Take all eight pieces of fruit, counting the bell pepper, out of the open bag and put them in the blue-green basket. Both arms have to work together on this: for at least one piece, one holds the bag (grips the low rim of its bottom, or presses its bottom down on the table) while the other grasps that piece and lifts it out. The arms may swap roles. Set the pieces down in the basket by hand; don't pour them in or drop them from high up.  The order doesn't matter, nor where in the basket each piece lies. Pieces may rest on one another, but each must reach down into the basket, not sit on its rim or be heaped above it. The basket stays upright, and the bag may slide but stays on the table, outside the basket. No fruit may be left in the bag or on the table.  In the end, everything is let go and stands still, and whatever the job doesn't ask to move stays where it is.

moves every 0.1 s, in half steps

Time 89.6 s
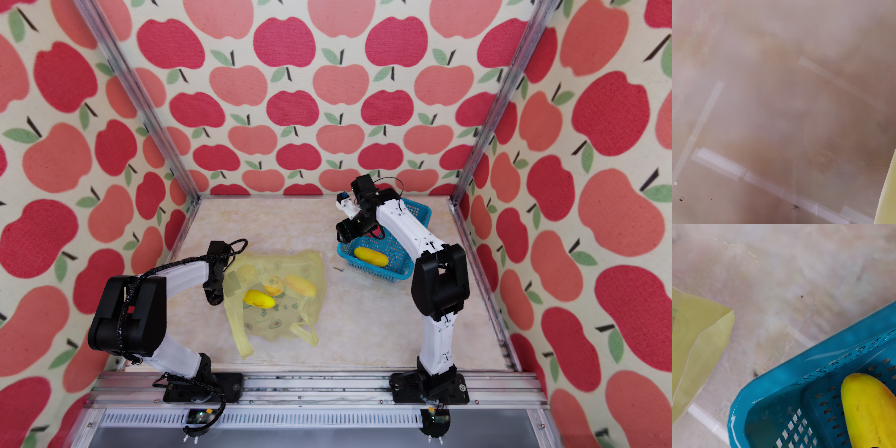C551 R508678386465590526578513561077 L409719351492598517588499547005

R450478419504462487500
R452478419505464485500
R452480421505464485500
R454484422505466485500
R456486422506468487500
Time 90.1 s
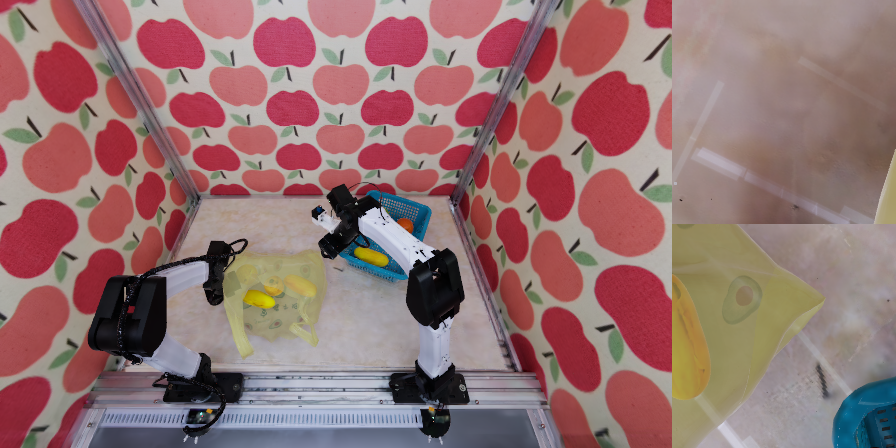C551 R494679373466592519561507579077 L409719351492598517588499547005

R458488422506470487500
R457490426506472489500
R456492432508474489500
R461498441506480491500
R466502450508484491500
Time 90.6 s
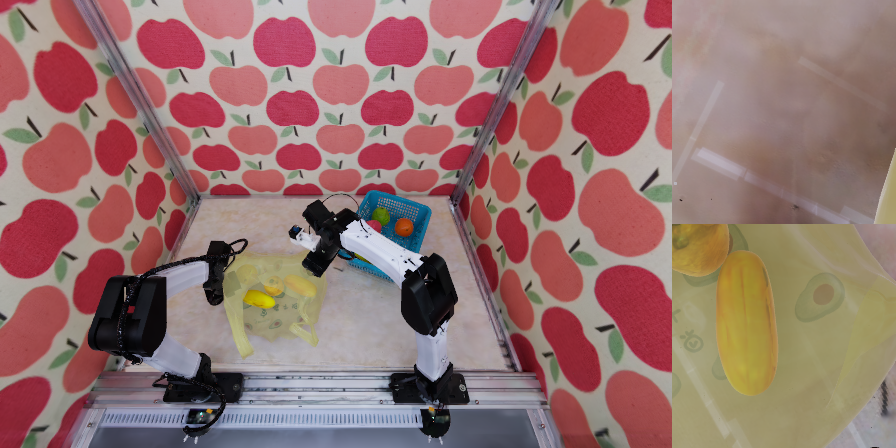C551 R482681360467594514546503589077 L409719351492598517588499547005

R479498468507490495500
R485504479505494495500
R488508484505498497500
R486512486505498497500
R492510487
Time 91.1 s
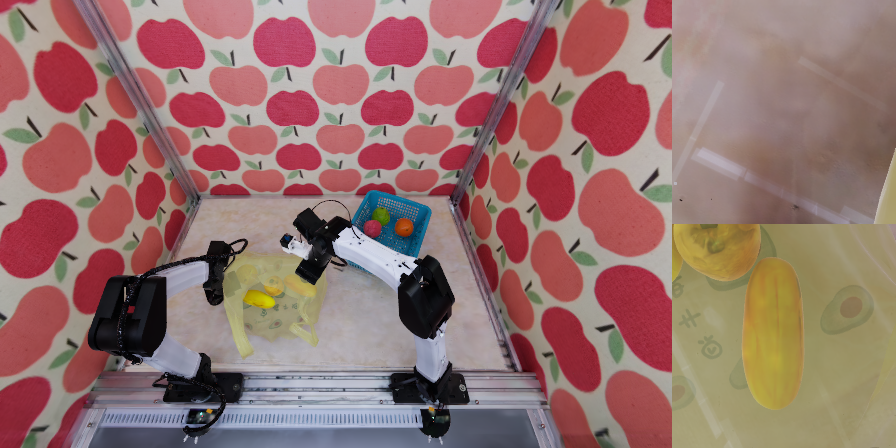C551 R478683356467593514541500591077 L409719351492598517588499547005

R491508490
R495510495
R495516493
R495520491499502494500
R497520491499502494500
